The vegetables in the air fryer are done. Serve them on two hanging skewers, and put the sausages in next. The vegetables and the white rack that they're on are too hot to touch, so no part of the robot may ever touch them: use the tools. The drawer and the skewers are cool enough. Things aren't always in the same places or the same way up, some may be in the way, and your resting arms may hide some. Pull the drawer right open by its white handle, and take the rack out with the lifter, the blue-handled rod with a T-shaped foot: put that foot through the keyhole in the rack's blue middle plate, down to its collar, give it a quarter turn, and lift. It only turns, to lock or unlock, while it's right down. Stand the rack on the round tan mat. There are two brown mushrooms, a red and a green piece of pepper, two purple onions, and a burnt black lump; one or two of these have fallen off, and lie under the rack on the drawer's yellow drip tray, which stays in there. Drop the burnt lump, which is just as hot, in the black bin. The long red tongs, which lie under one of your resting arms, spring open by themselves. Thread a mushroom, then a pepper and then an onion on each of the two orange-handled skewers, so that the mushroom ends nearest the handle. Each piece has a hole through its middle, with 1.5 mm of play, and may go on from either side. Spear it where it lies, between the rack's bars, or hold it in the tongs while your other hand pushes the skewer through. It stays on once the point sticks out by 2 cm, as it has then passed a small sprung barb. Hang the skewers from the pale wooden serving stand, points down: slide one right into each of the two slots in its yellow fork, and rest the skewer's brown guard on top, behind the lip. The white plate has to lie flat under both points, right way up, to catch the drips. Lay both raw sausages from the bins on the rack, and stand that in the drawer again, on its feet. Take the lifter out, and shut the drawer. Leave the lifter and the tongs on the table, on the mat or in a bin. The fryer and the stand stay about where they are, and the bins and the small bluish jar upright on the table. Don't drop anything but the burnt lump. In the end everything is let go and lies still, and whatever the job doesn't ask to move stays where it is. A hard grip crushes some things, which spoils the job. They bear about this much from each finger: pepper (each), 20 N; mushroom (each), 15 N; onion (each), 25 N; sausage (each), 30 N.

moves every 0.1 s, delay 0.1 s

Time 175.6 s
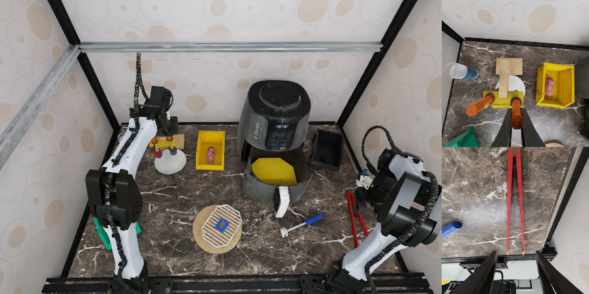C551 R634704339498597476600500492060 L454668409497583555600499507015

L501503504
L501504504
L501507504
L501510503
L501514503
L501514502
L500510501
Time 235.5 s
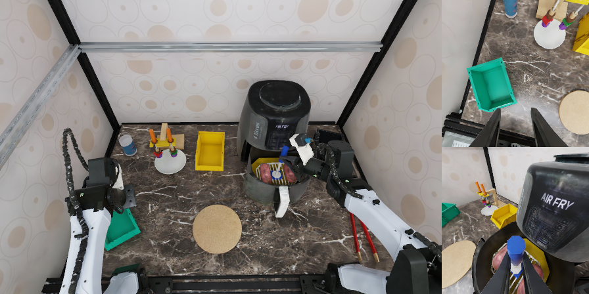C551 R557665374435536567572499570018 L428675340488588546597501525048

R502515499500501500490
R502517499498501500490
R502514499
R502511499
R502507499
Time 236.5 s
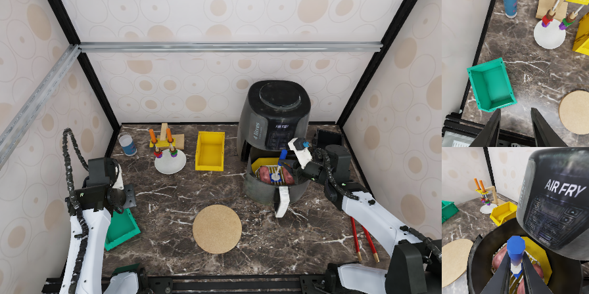C551 R557669374435536567572499570018 L428675340488588546597501525048

R502502500
R501502500
R501502499
R500502499
R500502499
R500502499
R500502499
R500502499
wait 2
R504502503499509500490
R509502507499517500490
R510502507499522500490
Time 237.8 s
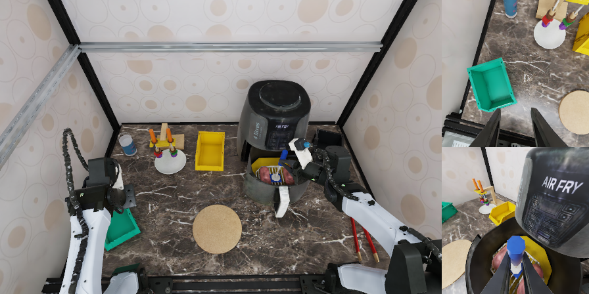C551 R558669375439536570575500566018 L428675340488588546597501525048

R511502506499523500490
R511502505499523500490
R511502505499524500490
R511502504499524500490
R512502503499524500490
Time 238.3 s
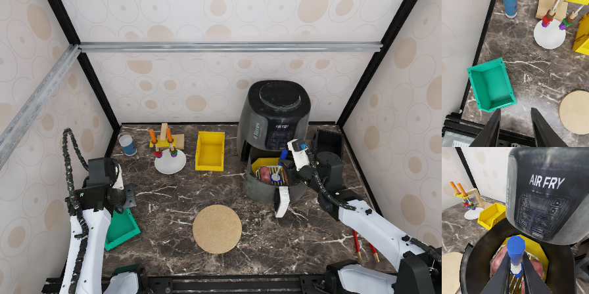C551 R558670375456537582588500547018 L428675340488588546597501525048

R513502503499524500490
R513502502499524500490
R513503501499524500490
R513503501499524500490
R513503501499524500490
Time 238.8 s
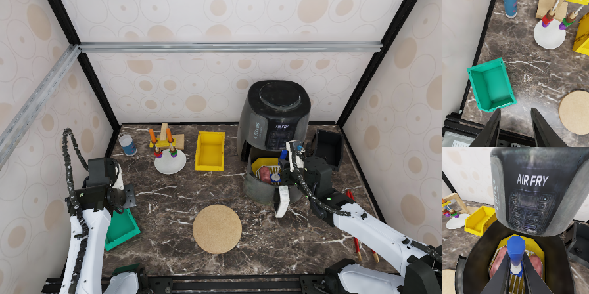C551 R558670375476536590597500525018 L428675340488588546597501525048

R512503501499524500490
R511504501499524500490
R510504501498524499490
R510504501498523499490
R510504501497523499490
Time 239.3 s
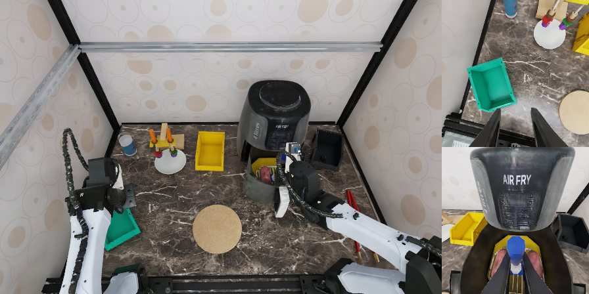C551 R559670374497535594600501502018 L428675340488588546597501525048

R510505500497523499490
R510505499497523498490
R510506497497523498490
R510506496497523497490
R510507495497523497490
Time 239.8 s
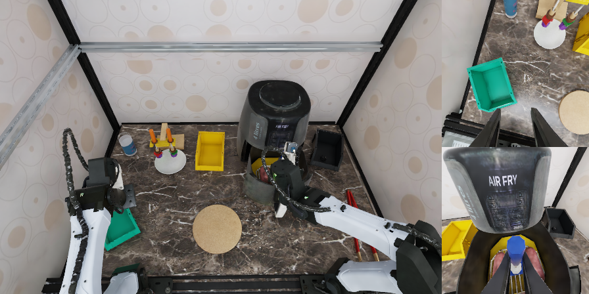C551 R559670374518536592598503479018 L428675340488588546597501525048

R510507494496522496490
R510507493496522496490
R511507492496522495490
R511508490496522495490
R512508489496521494490
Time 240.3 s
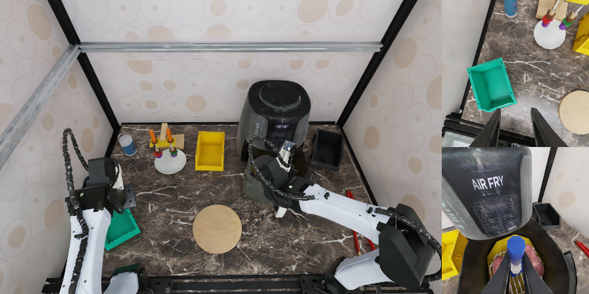C551 R559670375539537584590505457018 L428675340488588546597501525048

R512507487496521493490
R513506486496521492490
R513505486496520491490
R513504485495520491490
R512504487495515490490
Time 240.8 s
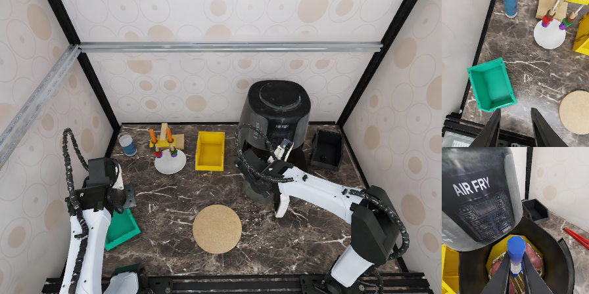C551 R559670375556539573577507437018 L428675340488588546597501525048

R509504489495511490490
R508504490495507490490
R505503493495505490490
R502503495495504489490
R502503496495503490490
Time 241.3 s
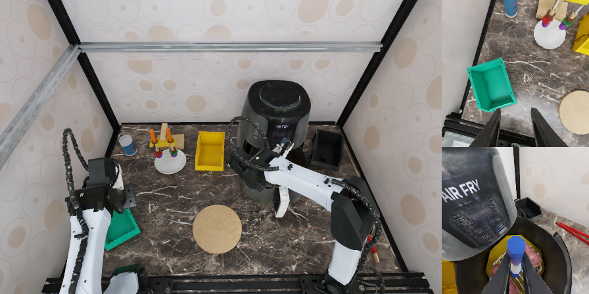C551 R559670375563540566570508429018 L428675340488588546597501525048

R503503495495501490490
R505503494495500490490
R505504494495500490490
R505503494495500490490
R505503493495500489490
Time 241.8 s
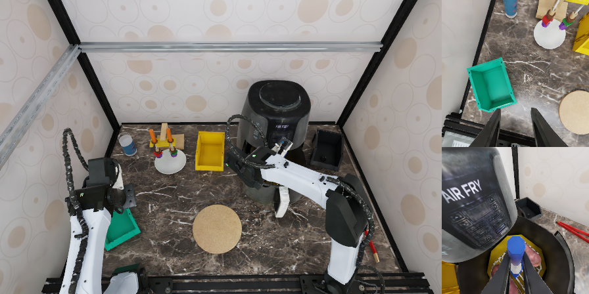C551 R558670376564540566569509428018 L428675340488588546597501525048

R504503494495500490490
R505503495494500490490
R507503495494500492490
R508503495494500494490
R507503495494500494490
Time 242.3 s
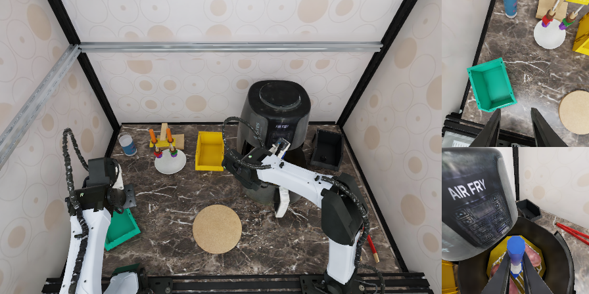C551 R557670375565537566569507428018 L428675340488588546597501525048

R506503495494500495490
R506503495495500495490
R505503496495499495490
R504503496495499496490
R503503497496499497490
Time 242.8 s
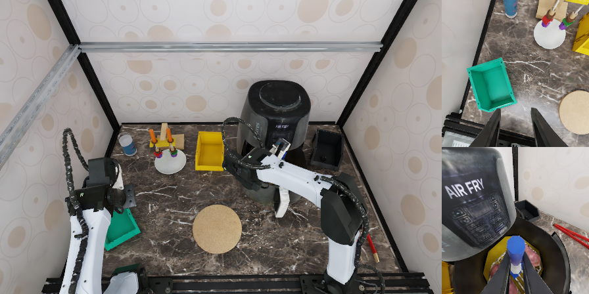C551 R558670375566536565569504428018 L428675340488588546597501525048

R503503498497500498490
R502502498
R501502499
R501502499
R500502500
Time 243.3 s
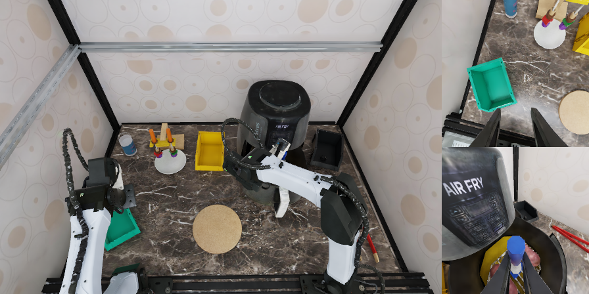C551 R558670374567536565569501428018 L428675340488588546597501525048

R500502500
R500502500
R500502500
R500502500
R500502500
R500502500
R500502500
hold
R499501501499499501490
R499500503499497501490
R500499503499497502490
R502499502500497503490
R504499501501499505490
R505499501501499506490
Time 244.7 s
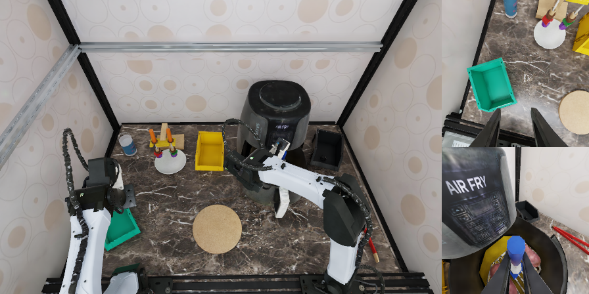C551 R559670375565537566571500430018 L428675340488588546597501525048

R506498501500500506490
R506498501500500506490
R506499501501500507490
R506499501501500507490
R507499501501500507490
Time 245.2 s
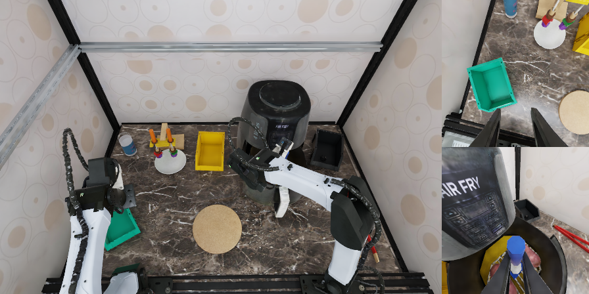C551 R560670375563540567572503430018 L428675340488588546597501525048

R507499501500500507490
R507499501501500507490
R507499501501500507490
R506499501501500507490
R506499501501500507490
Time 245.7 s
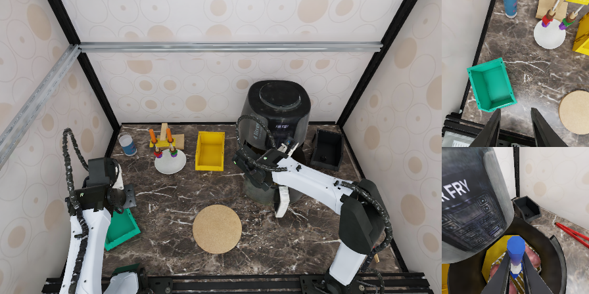C551 R562670375561544566571508430018 L428675340488588546597501525048

R506499501501500506490
R507499501501500506490
R507498501501500506490
R508498500501500506490
R507498500501500504490
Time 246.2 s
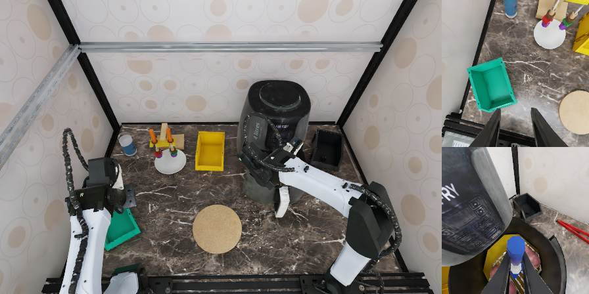C551 R564670375558548566570512430018 L428675340488588546597501525048

R505497500
R504497500
R504497499
R502497499
R501496499
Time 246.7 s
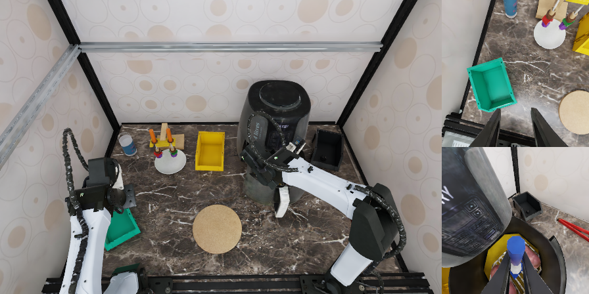C551 R565670375557549566570513430018 L428675340488588546597501525048

R499496499
R498495499
R498493499501501499490
R498491499
R498488499500500499490
R497485499
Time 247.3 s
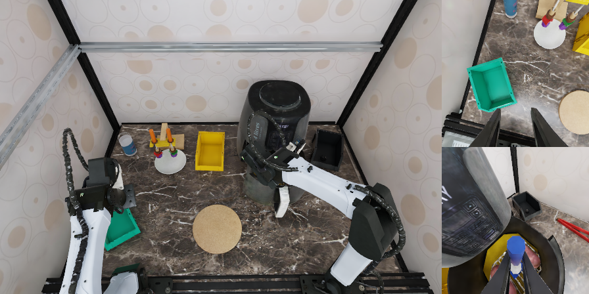C551 R565670374557550565570511429018 L428675340488588546597501525048

R496480500
R495474503505500502490
R494474505507500502490
R496475504508501502490
R496476505509501502490
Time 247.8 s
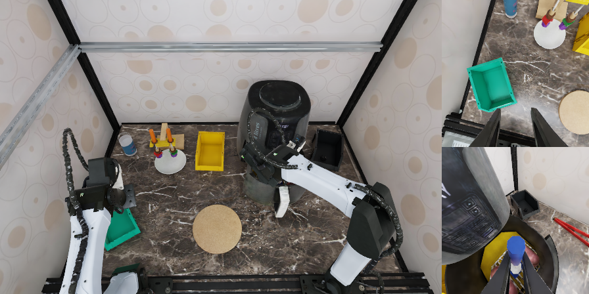C551 R565669373557553563570507429018 L428675340488588546597501525048

R496476504509501502490
R496476504509500502490
R496476504509500502490
R497478504509501502490
R498482504509501502490
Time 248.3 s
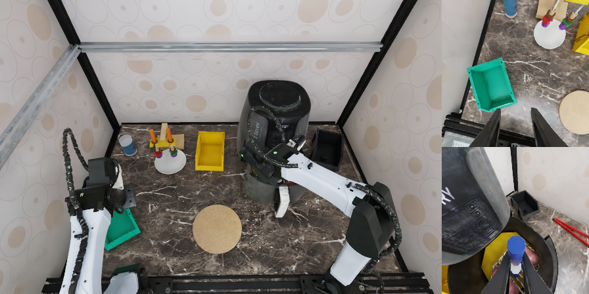C551 R565667374558553562570507429018 L428675340488588546597501525048

R498485504509501502490
R498488504508501502490
R498490504507501502490
R498493504505501502490
R498496503504500502490
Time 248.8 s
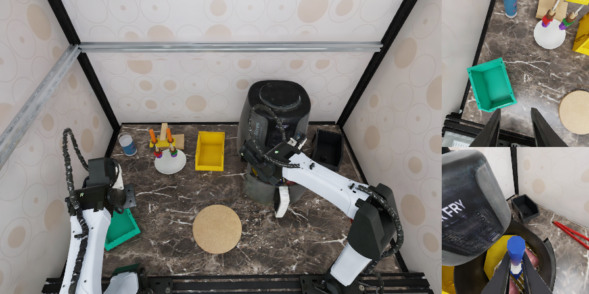C551 R565664374558549565570510429018 L428675340488588546597501525048

R499498502
hold
R500502500
R500505499
R501505499
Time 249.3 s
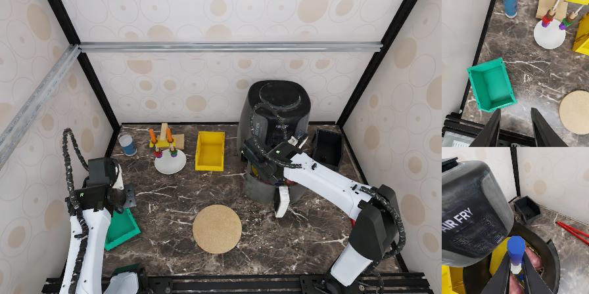C551 R565662375557548567570515430018 L428675340488588546597501525048

R501505499
R501505499
R501504499
R500503499
R500502500
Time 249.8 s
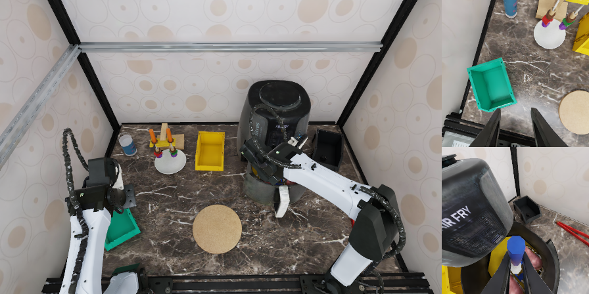C551 R565663375557548566570513430018 L428675340488588546597501525048

hold
hold
R501491498496499498490
R502480496494498496490
R501462495491491495490
R501451494489484495490
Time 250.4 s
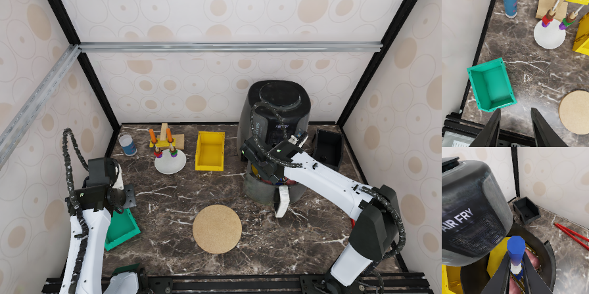C551 R565658374557548566572509431018 L428675340488588546597501525048

R505443487486476497490
R509435480484470501490
R517447471482473510490
R523466466480478516490
R524497462475484521490
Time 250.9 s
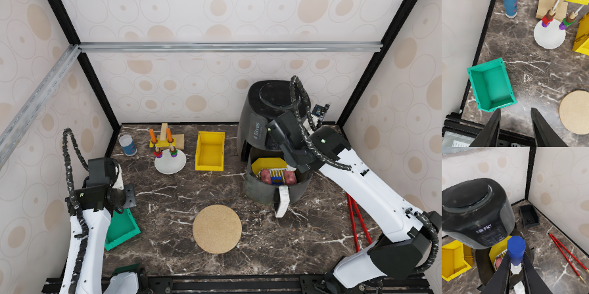C551 R572634367537559572587506451018 L428675340488588546597501525048

R521517461473487524490
R521532459471491528490
R523537457472495532490
R522546460473500534490
R517552465474503534490
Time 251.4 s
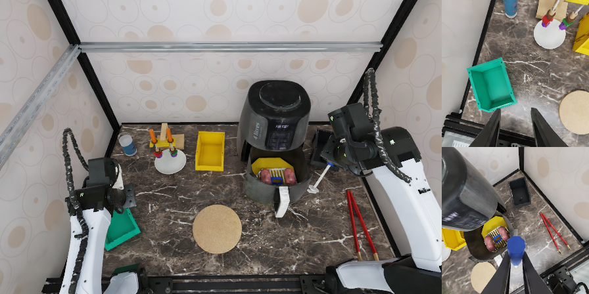C551 R592643351518586547582514444018 L428675340488588546597501525048

R505558476476505533490
R499560485479508531490
R489562494482510530490
R485565502483513528490
R479571510484516527490
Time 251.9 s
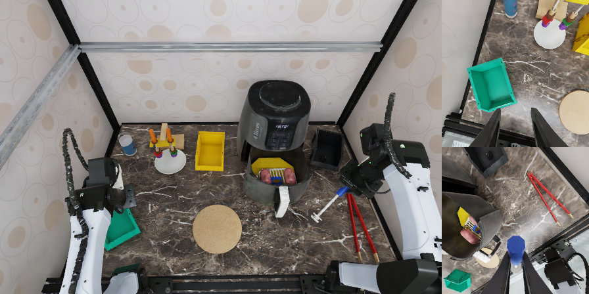C551 R599669341495599515565514425018 L428675340488588546597501525048

R475576513483519527490
R472578513483520526490
R472578513483520525490
R476572511487517521490
R481565509490513517490
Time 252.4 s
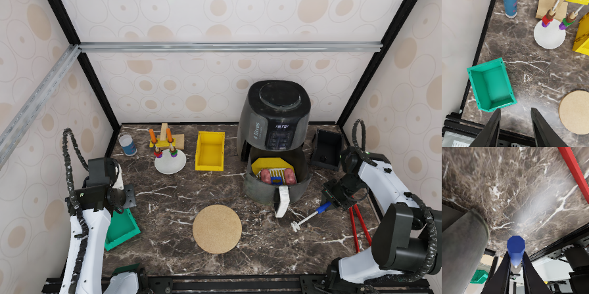C551 R593702341474596489546503411018 L428675340488588546597501525048

R486549507495509513490
R489538505498506510490
R489526502499505509490
R489519499497505508490
R488510497496505509490
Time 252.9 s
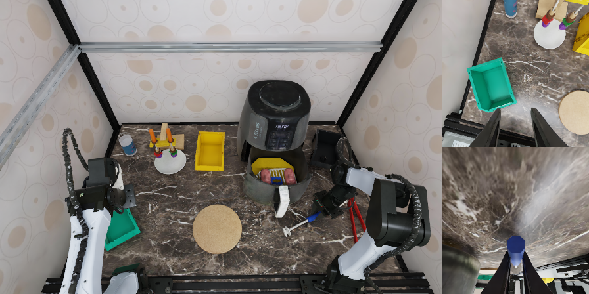C551 R591718341469594486542501409018 L428675340488588546597501525048

R490506496496504508490
R491505497497504506490
R492504497497504506490
R492504497497503506524
R492504497497503506524
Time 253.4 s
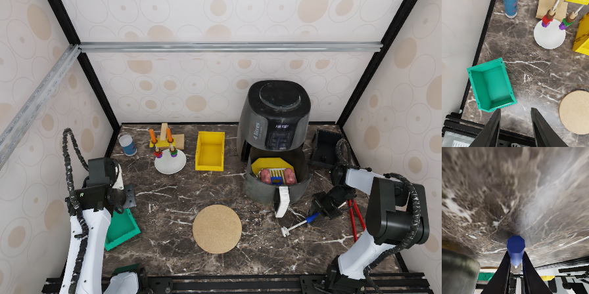C551 R591718341467593486541501409021 L428675340488588546597501525048

R492504497496503506520
R493502496496503505500
R494500496497503505500
R496498497498502503500
R497498494497501502500
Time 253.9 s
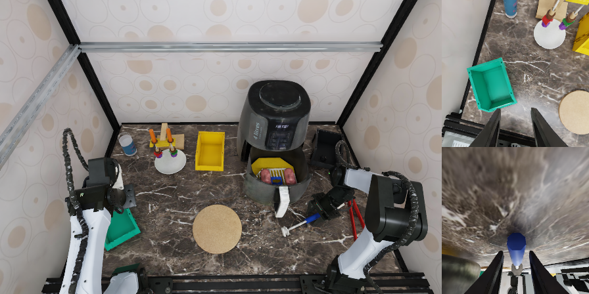C551 R590720340464592485539501408040 L428675340488588546597501525048

R497497491496500502500
R497484489495500501500
R497472488494500501500
R500462497499500500500
R502455509505499499500
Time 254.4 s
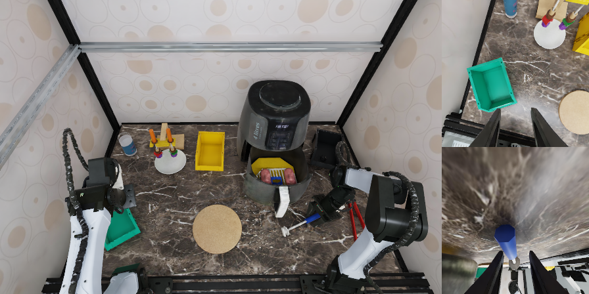C551 R588716337461590480538496408040 L428675340488588546597501525048

R502465509506499499500
R501478503503499499500
R500489498
R500492499
R501493501
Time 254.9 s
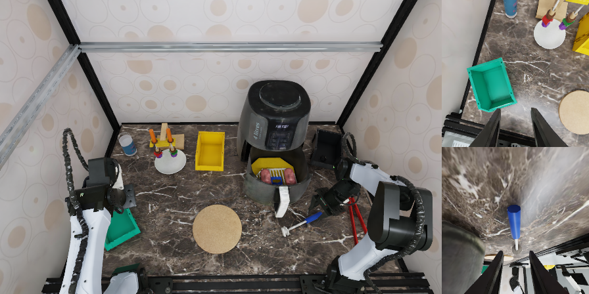C551 R589709339462591483538499408040 L428675340488588546597501525048

R501493502
R501493503
R501494503
R501496502
hold
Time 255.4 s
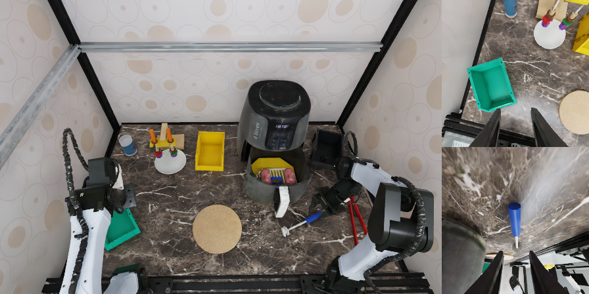C551 R589707340462591485538500408040 L428675340488588546597501525048

hold
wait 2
R502496490502496495496
R502491481505493490500
R499481465511488484488
R496476453515485480490
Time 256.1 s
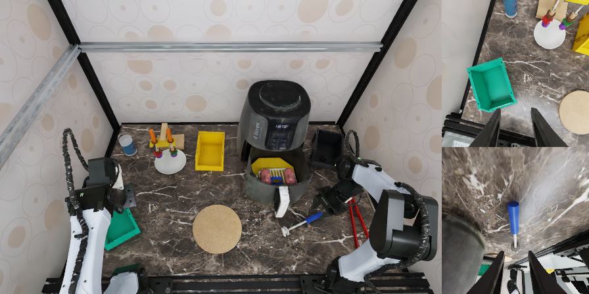C551 R589703336470595490543504410033 L428675340488588546597501525048

R492477460520483478489
R489482473523483478493
R489491489521486480493
R491497498519489482500
R492499508520492483494
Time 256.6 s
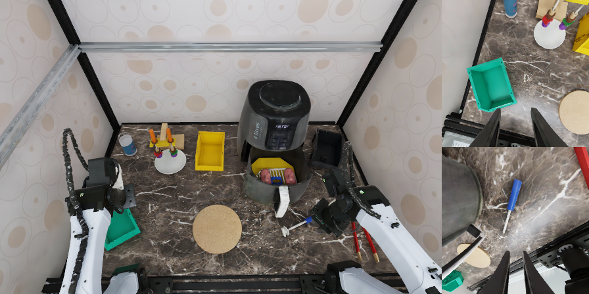C551 R581692323493598516570516431019 L428675340488588546597501525048

R491498513523492483500
R487496519527490483495
R483493523530489483500
R479492526532488484500
R476491528535487485500
